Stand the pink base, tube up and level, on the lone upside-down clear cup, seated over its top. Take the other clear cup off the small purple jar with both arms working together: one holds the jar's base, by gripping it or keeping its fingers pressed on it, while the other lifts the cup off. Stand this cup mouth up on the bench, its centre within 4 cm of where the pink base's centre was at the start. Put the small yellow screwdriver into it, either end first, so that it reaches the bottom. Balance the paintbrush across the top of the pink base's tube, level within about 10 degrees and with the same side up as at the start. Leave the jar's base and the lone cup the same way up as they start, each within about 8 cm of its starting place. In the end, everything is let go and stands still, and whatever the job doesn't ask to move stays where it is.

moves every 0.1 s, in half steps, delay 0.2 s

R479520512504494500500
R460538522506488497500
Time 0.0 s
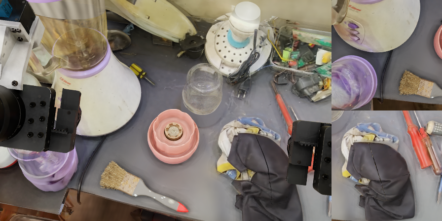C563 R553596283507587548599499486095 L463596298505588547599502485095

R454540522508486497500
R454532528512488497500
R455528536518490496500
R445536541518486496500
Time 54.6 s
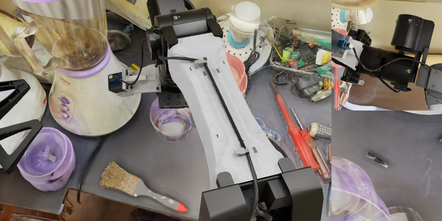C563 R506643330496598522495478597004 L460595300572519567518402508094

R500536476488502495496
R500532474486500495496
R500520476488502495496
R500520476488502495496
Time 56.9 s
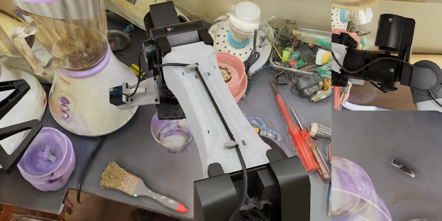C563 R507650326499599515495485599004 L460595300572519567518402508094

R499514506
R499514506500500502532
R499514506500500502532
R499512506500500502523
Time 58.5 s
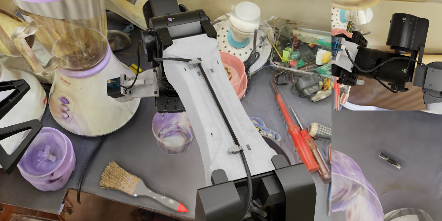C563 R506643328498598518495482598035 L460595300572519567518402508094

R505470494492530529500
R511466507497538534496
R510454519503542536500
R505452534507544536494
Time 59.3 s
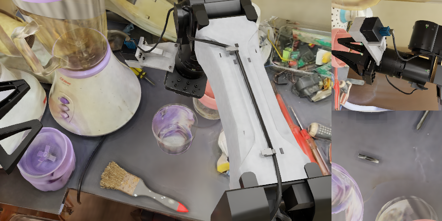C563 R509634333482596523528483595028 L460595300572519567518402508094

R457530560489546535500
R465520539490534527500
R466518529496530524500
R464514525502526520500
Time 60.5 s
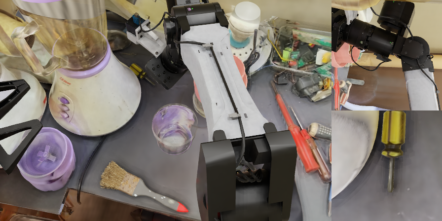C563 R500652347470592525565500576026 L460595300572519567518402508094

R481454518521506506500
R484448521521506506500
R487446517518504504500
R491442517516502505500
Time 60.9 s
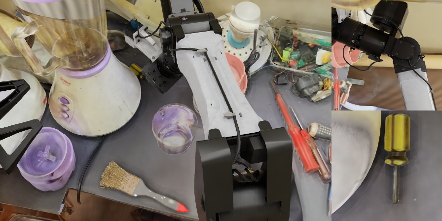C563 R498655347469591527567500574026 L460595300572519567518402508094

R493444515514502503500
R495444512514502503500
R495444512514502503500
R495448512514500503500
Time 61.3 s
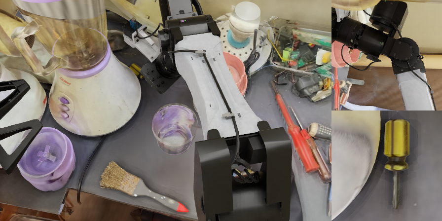C563 R497655348469591529568500573026 L460595300572519567518402508094

R495462510510500501500
R497484506
R498502504
R500508502
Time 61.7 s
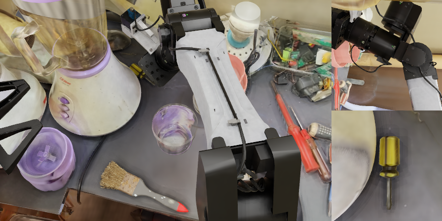C563 R497648349468588535568496573026 L460595300572519567518402508094

R502508502
R502510500
R502510500
R502510500
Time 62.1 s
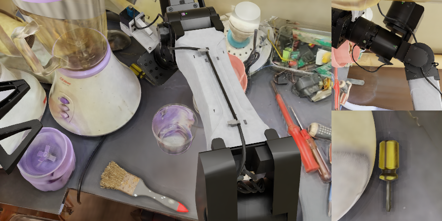C563 R496647349468588535568496573026 L460595300572519567518402508094

R502512500
R502514498
R502514498
R502514498
R496540504492500499500
R491564511486502497500
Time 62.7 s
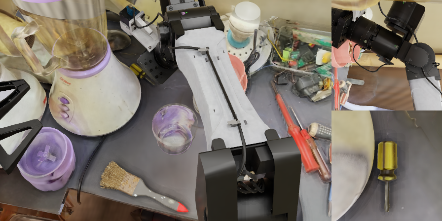C563 R496646350468588536568495573026 L460595300572519567518402508094

R493586513482502498500
R497596506478504498500
R498582498484502501500
R496560500492502503500
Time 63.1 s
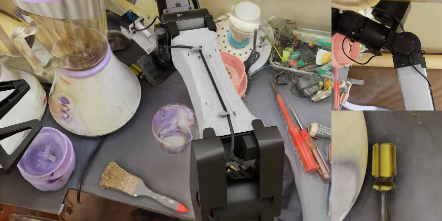C563 R496656352469590531569499573026 L460595300572519567518402508094

R492540503
R488536505
R490540499
R493544493
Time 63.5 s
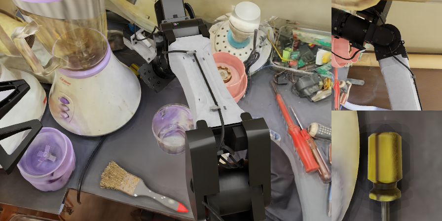C563 R495664353470591527570502572026 L460595300572519567518402508094

R493536491
R493526493
R494518495
R493518493
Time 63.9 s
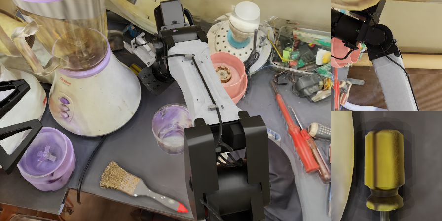C563 R495668353470591527570502571026 L460595300572519567518402508094

R495518490496498502492
R495516490496498502492
R495514490496498502485
R497514492496500500487
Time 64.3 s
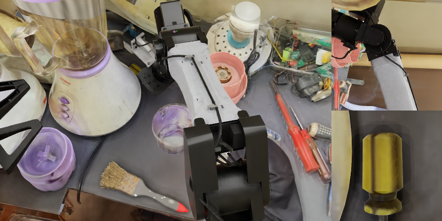C563 R495668353469591528570502572021 L460595300572519567518402508094

R499514492496500498490
R503514494496500498493
R505514494496500496494
R505514494496500496495
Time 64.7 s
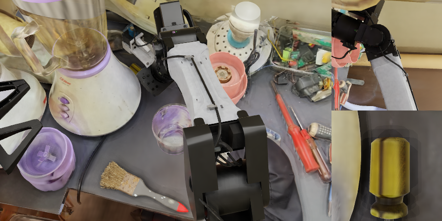C563 R494668353467590528569503572006 L460595300572519567518402508094

R505514494
R504500498
R502488502
R507474507
R513464511
R513464507
R513466507
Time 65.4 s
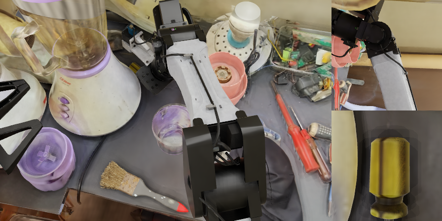C563 R494668354468591526569504572006 L460595300572519567518402508094

R510468505
R509468507
R507468509506500501494
R507470509506500501494
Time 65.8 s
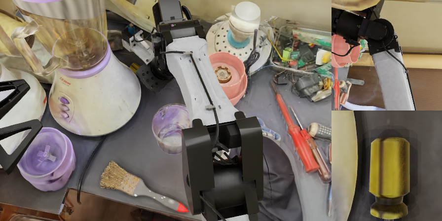C563 R494668353469592524570505572006 L460595300572519567518402508094

R505470510506500501494
R501470512508500501494
R501474512508500501494
R501478512508500501494
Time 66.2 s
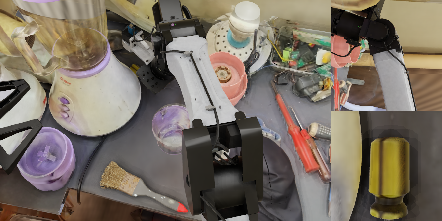C563 R494667353469592523569505572006 L460595300572519567518402508094

R501478510506500501494
R501478510506500501494
R499480510506500501494
R498486504
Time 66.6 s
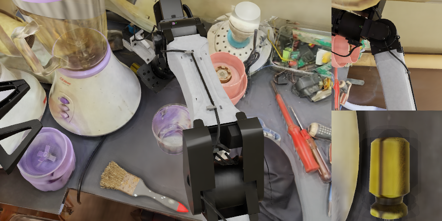C563 R495666353469592524569505572006 L460595300572519567518402508094

R496488502
R498488502
R498490500
R498490500
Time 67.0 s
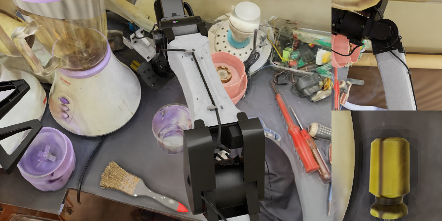C563 R495666354469592525569504572006 L460595300572519567518402508094

R498494500
hold
R500504498
R500506498
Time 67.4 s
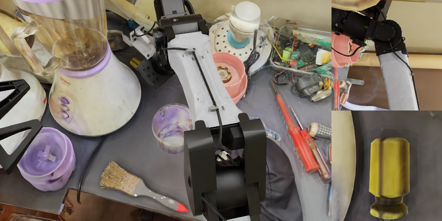C563 R495664354469591526569503572006 L460595300572519567518402508094

R500506498
R498506498
R500506498
R500506498
R500506498
R500506498
R504482502
R509456507
R513438509505502492494
R516450501509502483494
R541466464497500470494
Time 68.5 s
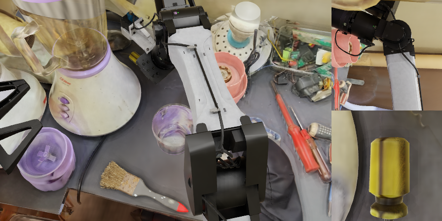C563 R494656357468590530569500572006 L460595300572519567518402508094

R564440446497494462494
R572402428497486468494
R576386407494478474494
R563412396487476485494
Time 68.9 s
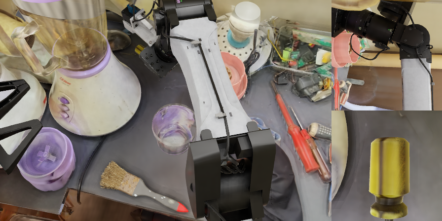C563 R500649354478593531568492573006 L460595300572519567518402508094

R555450397483478491494
R541484396478478498494
R519504420480480502494
R506502423482476500494
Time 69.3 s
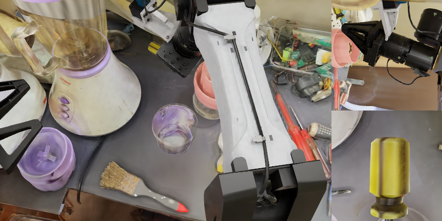C563 R509631341482594529560488579006 L460595300572519567518402508094

R497500418486472495494
R496500424488476495494
R498500432489474485494
R497502444492470473494
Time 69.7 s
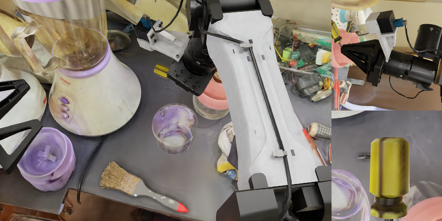C563 R512632329481596519552493585006 L460595300572519567518402508094

R498516448489468461494
R502524450486468453494
R511522459488470449494
R517520464489472445494
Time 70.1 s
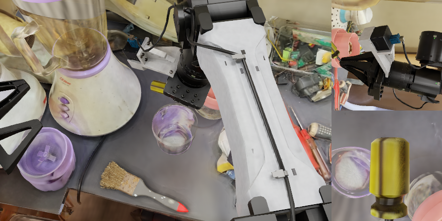C563 R511631323489598516538489592006 L460595300572519567518402508094

R522522470489474443494
R522524472487476441494
R524526476487476443494
R526530480485478443494
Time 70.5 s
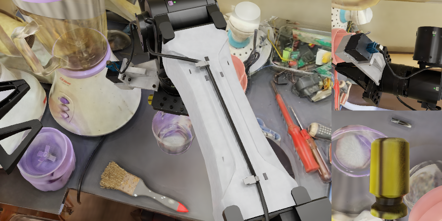C563 R509631320509598516522483596006 L460595300572519567518402508094

R527534484485480445494
R527540486484484449494
R525538486484484451494
R523536486484484453494
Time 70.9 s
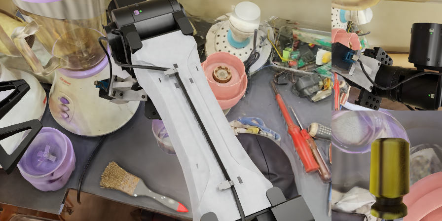C563 R510631318528594518507479597006 L460595300572519567518402508094

R521542486484486457494
R519550488484488459494
R519568490485492467494
R516576495488494475494
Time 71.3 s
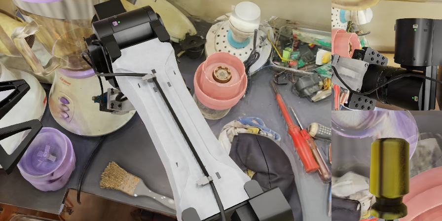C563 R511633318541589520497480598006 L460595300572519567518402508094

R514576497491496483494
R510568499493498485494
R508558501493498487494
R508552499493498489494
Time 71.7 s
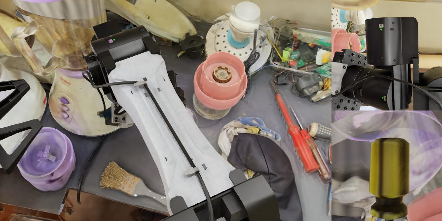C563 R512640317547587518494483598006 L460595300572519567518402508094

R508550497491498487494
R509550493491498487494
R509548493491498487494
R511548491489498487494
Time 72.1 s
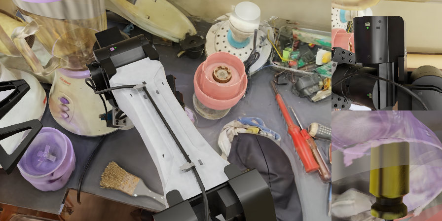C563 R512644318547586519494482598006 L460595300572519567518402508094

R509544491489498487494
R509538491489498487494
R511536489489498487494
R511534489489498487494
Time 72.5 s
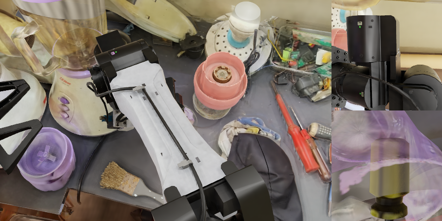C563 R511646318547586519494481598006 L460595300572519567518402508094

R511534489489498487494
R511532489489498487494
R511532489489498487494
R509528489489498489494
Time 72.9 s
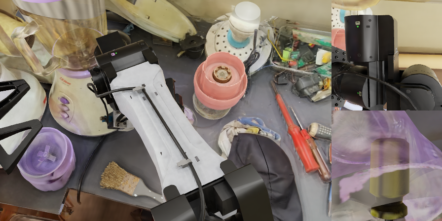C563 R512647318547586519494481598006 L460595300572519567518402508094

R507516491493498493494
R503502494
R502494496
R500494498
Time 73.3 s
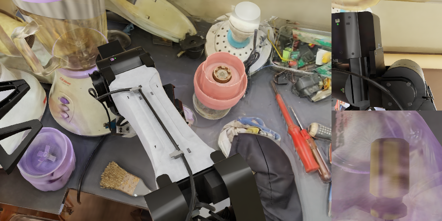C563 R513652317551585516493486599006 L460595300572519567518402508094

R500494498
R502494498
R502494498
R502494498
R500494498
R500494498
R500494500
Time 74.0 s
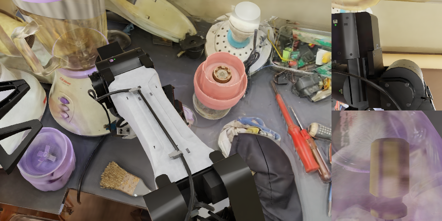C563 R513652317551584516492486599006 L460595300572519567518402508094

R500496500
R500494500
R500496500500500500514
R500496502502500500510
R498496502502500500508
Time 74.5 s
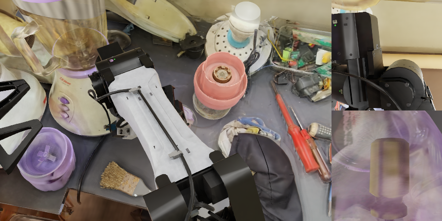C563 R513651317551584515492487599007 L460595300572519567518402508094

R500496502
R500496502
R498496502
R498480502
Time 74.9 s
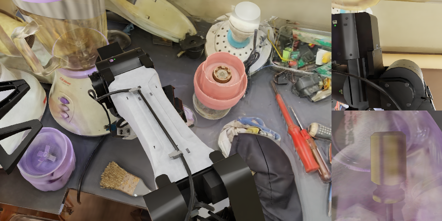C563 R513651316552584515492487599016 L460595300572519567518402508094

R500464500
R498446502
R498432504
R500444502499504512500
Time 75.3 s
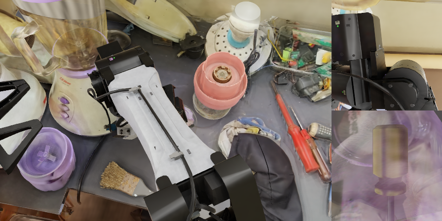C563 R513649316552584515492487599016 L460595300572519567518402508094

R502464496492508523500
R501484490487512535500
R499494490484514546500
R495498486482514552504
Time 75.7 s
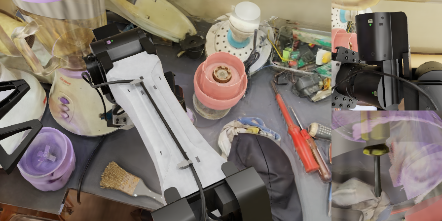C563 R512641317548586516494486599016 L460595300572519567518402508094

R487494487485514557500
R481492484487512559506
R476490482489512561500
R474490476491512563506
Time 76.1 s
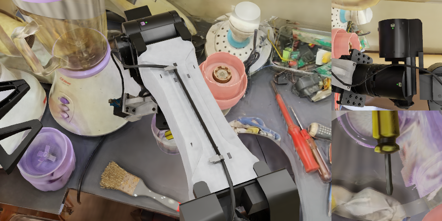C563 R515641316530595506505493600020 L460595300572519567518402508094

R473494468491512563500
R474500456497514564508
R472502454503514564506
R465504445515514557514
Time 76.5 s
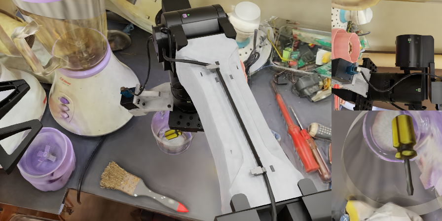C563 R516639311506600500514499599027 L460595300572519567518402508094

R459504445526514550511
R458506455530512542506
R443512471529516540512
R433524486527518540512
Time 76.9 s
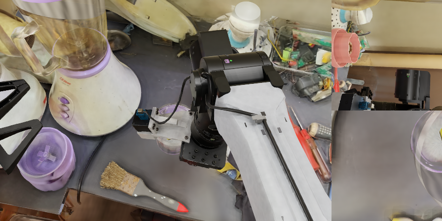C563 R516640296485599503521500598042 L460595300572519567518402508094

R424536484523518540507
R417540495520518540500
R419534511519518538500
R426528522517516537500
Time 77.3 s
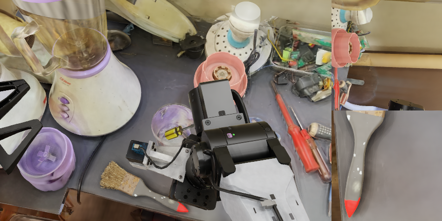C563 R509645286474596514528494596054 L460595300572519567518402508094

R434522526515514533500
R444514525513512531500
R452504524512510527500
R458502522510508525500
